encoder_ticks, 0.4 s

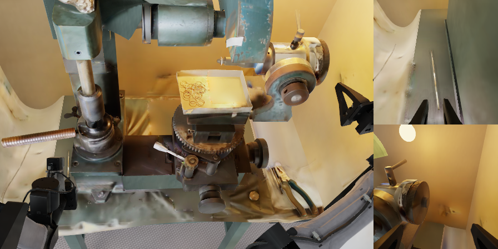R joints -62 78 87 -13 -75 -3, 292 -435 480, 98 22 0, 22 -97 -2, 91. L joints -8 91 12 49 -4 -4, 335 203 38, 86 -3 -52, -4 -100 0, 21. Camera -122 -8 907, 59 -14 -79, -9 -99 11
1338,2932,3040,1905,1196,2014,91,1958,3085,2185,2601,1998,2007,21

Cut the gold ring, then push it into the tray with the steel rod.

1338,2932,3040,1905,1196,2014,92,1958,3198,2201,2689,1996,2007,21
